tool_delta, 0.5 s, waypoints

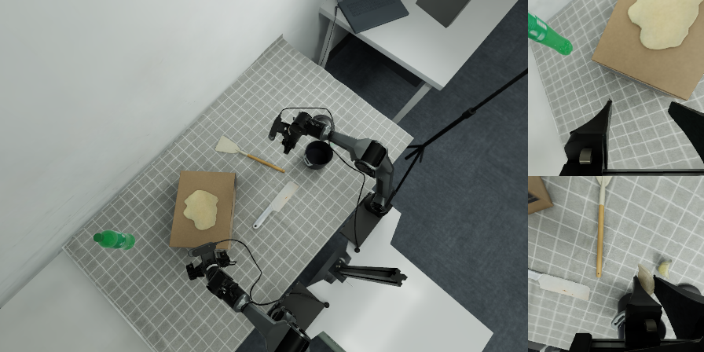R 100 1158 479, -14 99 9, 34 -4 94, 25. L -211 1119 5, -37 89 28, 90 26 36, 91. Camera 1273, 0 96 28, 100 0 0

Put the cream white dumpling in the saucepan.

R368512480502489495495 L500500500500500500502
